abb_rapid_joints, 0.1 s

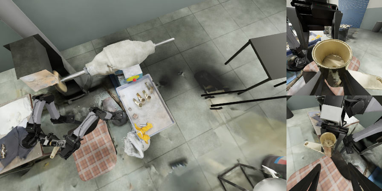R joints 144 96 106 -71 50 47, -227 66 222, 18 80 -57, 98 -16 10, 69. L joints 170 55 50 -41 -70 -44, -234 126 182, -39 -89 -24, -91 40 -1, 38. Camera -254 -538 1336, 30 -3 -95, -7 -100 1
T_ROB_R: MoveAbsJ [144.4,95.8,105.7,-70.6,49.8,47.4], vmax, fine, tool0;
T_ROB_R: g_MoveTo 69.0;
T_ROB_L: MoveAbsJ [169.7,54.6,49.9,-41.4,-70.2,-44.5], vmax, fine, tool0;
T_ROB_L: g_MoveTo 38.4;

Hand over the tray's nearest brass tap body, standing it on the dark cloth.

T_ROB_R: MoveAbsJ [141.6,86.1,95.8,-66.9,51.4,45.6], vmax, fine, tool0;
T_ROB_R: g_MoveTo 70.0;
T_ROB_L: MoveAbsJ [167.1,53.4,48.1,-28.3,-68.4,-38.6], vmax, fine, tool0;
T_ROB_L: g_MoveTo 0.0;
